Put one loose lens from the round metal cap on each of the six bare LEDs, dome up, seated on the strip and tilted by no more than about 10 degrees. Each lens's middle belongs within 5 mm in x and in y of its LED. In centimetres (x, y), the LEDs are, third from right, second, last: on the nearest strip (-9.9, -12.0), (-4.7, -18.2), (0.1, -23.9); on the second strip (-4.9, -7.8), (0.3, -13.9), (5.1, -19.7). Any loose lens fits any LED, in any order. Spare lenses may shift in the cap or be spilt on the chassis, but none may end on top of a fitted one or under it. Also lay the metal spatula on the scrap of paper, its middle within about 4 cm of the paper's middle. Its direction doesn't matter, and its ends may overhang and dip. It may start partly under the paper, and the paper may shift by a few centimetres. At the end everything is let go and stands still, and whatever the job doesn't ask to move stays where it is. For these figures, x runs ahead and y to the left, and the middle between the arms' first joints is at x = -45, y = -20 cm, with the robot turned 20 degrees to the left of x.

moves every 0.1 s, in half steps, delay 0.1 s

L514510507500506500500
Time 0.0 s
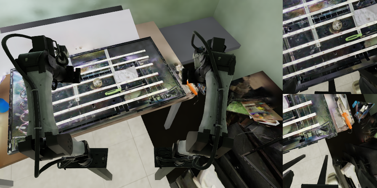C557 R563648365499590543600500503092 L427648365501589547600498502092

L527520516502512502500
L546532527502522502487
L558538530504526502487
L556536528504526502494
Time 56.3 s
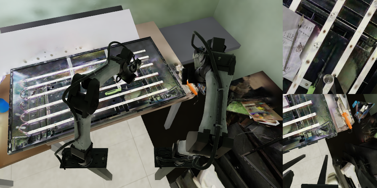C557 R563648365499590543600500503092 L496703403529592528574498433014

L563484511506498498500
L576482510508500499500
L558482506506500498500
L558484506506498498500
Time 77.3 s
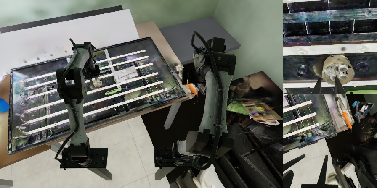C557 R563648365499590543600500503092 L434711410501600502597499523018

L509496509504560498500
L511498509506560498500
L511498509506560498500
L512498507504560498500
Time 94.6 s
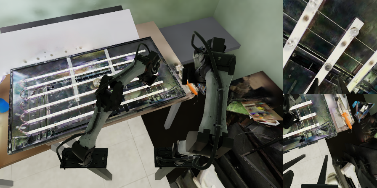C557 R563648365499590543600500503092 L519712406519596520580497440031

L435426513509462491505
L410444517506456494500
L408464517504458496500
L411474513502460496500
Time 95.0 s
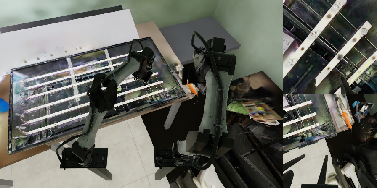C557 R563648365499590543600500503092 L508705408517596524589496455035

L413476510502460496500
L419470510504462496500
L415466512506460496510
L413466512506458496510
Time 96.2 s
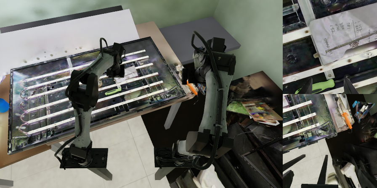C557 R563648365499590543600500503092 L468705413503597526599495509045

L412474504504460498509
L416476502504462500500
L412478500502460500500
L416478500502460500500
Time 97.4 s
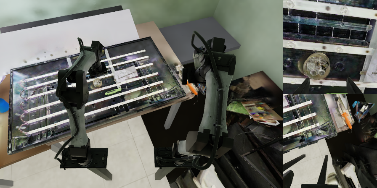C557 R563648365499590543600500503092 L443706414494598521590496544053

L488516505496494502500
L490520505496494502500
L490522505496494502500
L490522503496494502500
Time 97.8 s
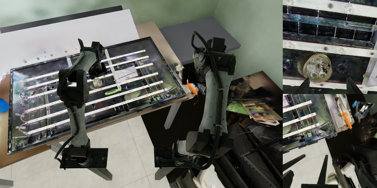C557 R563648365499590543600500503092 L442709413494598518590498544053

L490514505498494502500
L490510505500494502500
L489504507500494502500
L490504505500494502500
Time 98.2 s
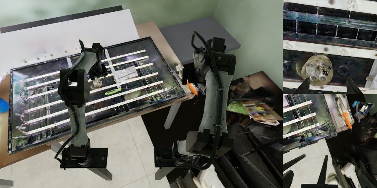C557 R563648365499590543600500503092 L442710413493598517590498544053

L489504507502494502500
L490504505502494502500
L492504505
L494502506
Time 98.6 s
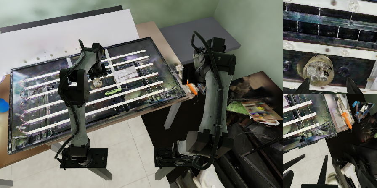C557 R563648365499590543600500503092 L441710413492598517589499546053

L498502506
L500498504
L500496504
hold
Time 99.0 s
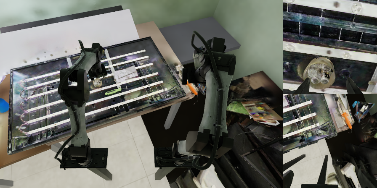C557 R563648365499590543600500503092 L441711414492598517588499547053

hold
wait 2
L500506498498500498500
L500512498496498498500
L502518496
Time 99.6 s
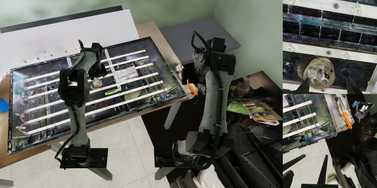C557 R563648365499590543600500503092 L441711414492598517588499547053

L504522494494498498500
L505522492494498498500
L505524492492500497500
L505522492494500498500
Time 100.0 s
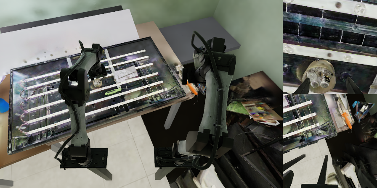C557 R563648365499590543600500503092 L440713414492598515588500548053

L505518492
L505512492
L505510490
L505512490494500498500
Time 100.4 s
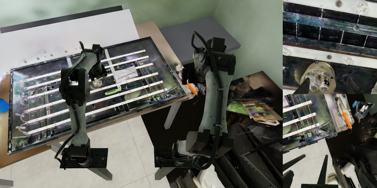C557 R563648365499590543600500503092 L441714414492598515588500548053

L505512490494500498500
L505510490
L505508490
L505506492
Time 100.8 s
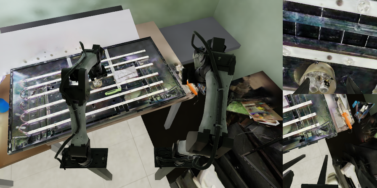C557 R563648365499590543600500503092 L441715414492599515588500548053

L503506492
L502504494
L500504496
L500504496
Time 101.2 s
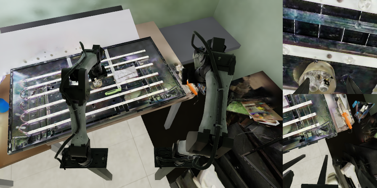C557 R563648365499590543600500503092 L441715413493599514588500548053

L500504498
L500502498
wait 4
L500502498500500500470
L500502498500500500470
L500502498500500500485
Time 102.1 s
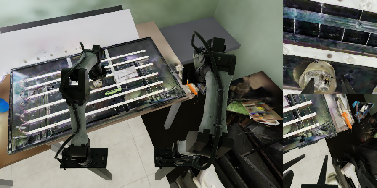C557 R563648365499590543600500503092 L441715413493599513588500548025

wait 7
L500492500
L500484502504500500500
L500476502
L500470504508500501500
L500466504508500501500
L500464504508500501500
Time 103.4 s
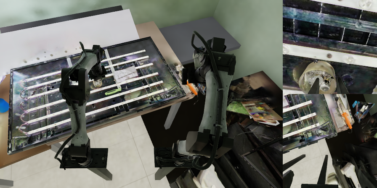C557 R563648365499590543600500503092 L441715413493599514588500548024

L500464506508500501500
L500464506508500501500
L500464506508500501500
L500464506508500501500
L500464506508500501500
L500466506508500501500
L501468508510500501500
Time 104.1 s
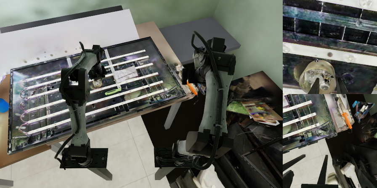C557 R563648365499590543600500503092 L441714413493599514588499548024

L500474506508500501500
L500488504
hold
L500506502
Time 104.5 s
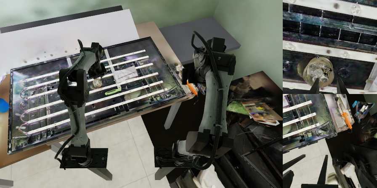C557 R563648365499590543600500503092 L441710414493598517588498548024

L500506500
L500506502
L498506500
L498504500
L500506500
L500504500
L500504500
L500504500
L500504500
L500504500
hold
L500504500
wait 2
L494504496
L488504493500498498500
L487504491500498496500
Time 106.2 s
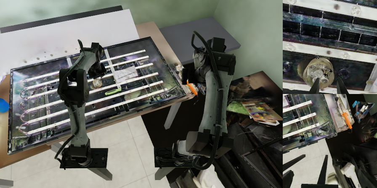C557 R563648365499590543600500503092 L441711414493598517588498548024

L483498489502498494500
L483490491504498494500
L487482491507500492500
L494472498509500493500
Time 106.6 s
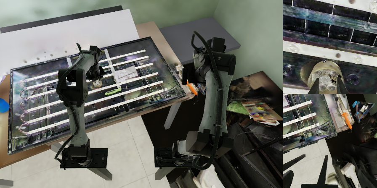C557 R563648365499590543600500503092 L438715412493599515586498551024

L498468502508502495500
L502468504508504497500
L502472502506504496500
L502472502506504496500
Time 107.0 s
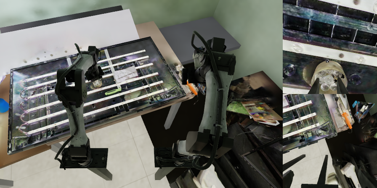C557 R563648365499590543600500503092 L437714411494599516586497551024

L502472502506504496500
L502476502506502496500
L500486502
hold
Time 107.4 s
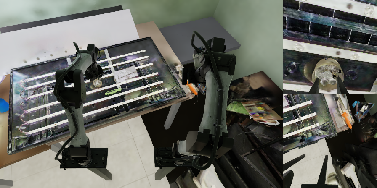C557 R563648365499590543600500503092 L437710412495598519586495550024

hold
L500504498
hold
hold
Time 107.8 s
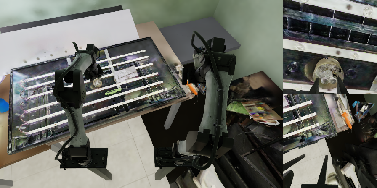C557 R563648365499590543600500503092 L437711411495598519586495550024

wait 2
L500508500498496500500
L500514500496494498500
L502520498496492498500
L502524498494490498500
L500530496492490497500
L500534496492492497500
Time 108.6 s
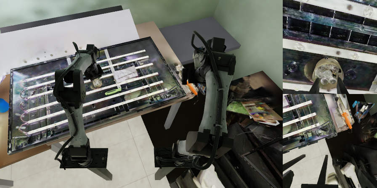C557 R563648365499590543600500503092 L437711412495598519585494552024

L500536494490494499500
L500540494490494499500
L500540494490496499500
L500540494490496499500
L500538494490496499500
L500538494490496499500
L500538494490496499500
L500536494490496499500
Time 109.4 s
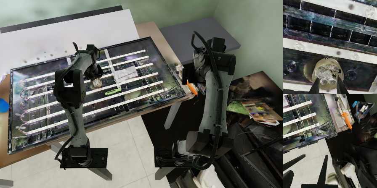C557 R563648365499590543600500503092 L437712411496598518585494553024

L500528496492496499500
L500512498
hold
hold
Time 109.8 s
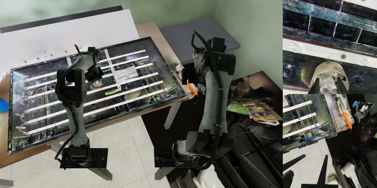C557 R563648365499590543600500503092 L437716411496599514584496554024

L500496502
L500496502
L500496504
L500496504
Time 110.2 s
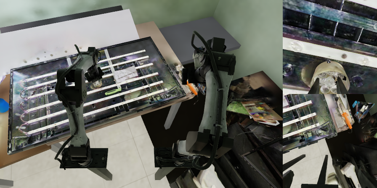C557 R563648365499590543600500503092 L437716410495599514584496555024

L502498506
L500498504
hold
hold
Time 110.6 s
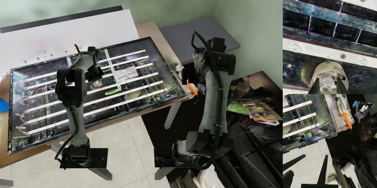C557 R563648365499590543600500503092 L437716411496599514584496555024

hold
L500500500502500500486
L500500500502500500486
L500500500500500500493
hold
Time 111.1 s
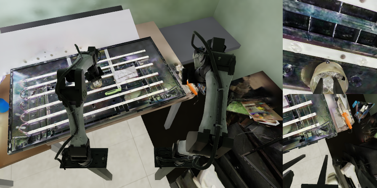C557 R563648365499590543600500503092 L437716411496599515584496555014

hold
hold
L500500500500500500507
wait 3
L500492500502500500500
L502484502504500500500
L502472504508500501500
L502462506510500501500
L501448508514500499500
L501434508516502499500
L516416505518514499500
L528404502516528501500
L555418494512538501500
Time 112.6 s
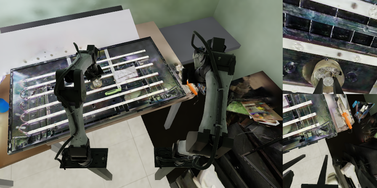C557 R563648365499590543600500503092 L437710411496598518585494552014

L577434494512544501500
L591448491512544501500
L593458485510544501500
L590464481510542501500
